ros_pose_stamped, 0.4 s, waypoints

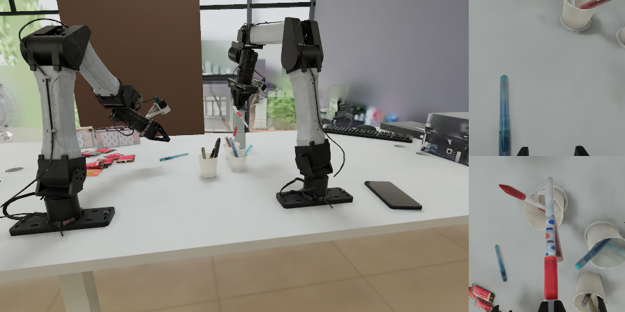R 360 -169 217, 20 17 -96, -84 -47 -26, 6. L 374 106 103, 28 -74 -61, -92 -38 4, 34. Camera -580 22 329, 94 -18 -31, -18 -98 0
right_pose: {position: {x: 0.3597, y: -0.1691, z: 0.2166}, orientation: {x: -0.857, y: 0.497, z: -0.044, w: 0.127}}
right_gripper: {position: 0.0060}
left_pose: {position: {x: 0.3745, y: 0.1055, z: 0.1027}, orientation: {x: 0.751, y: -0.493, z: 0.355, w: 0.259}}
left_gripper: {position: 0.0338}

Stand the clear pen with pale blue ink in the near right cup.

right_pose: {position: {x: 0.3578, y: -0.1611, z: 0.2076}, orientation: {x: -0.859, y: 0.495, z: -0.014, w: 0.132}}
right_gripper: {position: 0.0000}
left_pose: {position: {x: 0.4071, y: 0.1364, z: 0.0868}, orientation: {x: 0.810, y: -0.448, z: 0.332, w: 0.183}}
left_gripper: {position: 0.0343}
